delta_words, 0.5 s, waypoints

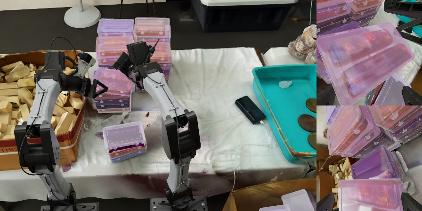R -113 841 865, -37 64 67, 72 66 -22, 92. L -225 862 805, 66 60 46, 72 -32 -61, 92. Camera 1138, 0 77 64, 100 -1 0

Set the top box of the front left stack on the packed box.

R left 4 down 6 near 70 tipnear 1 ccw 13 tipleft 3 L right 35 down 2 near 80 tipnear 1 ccw 5 tipright 3 close 1
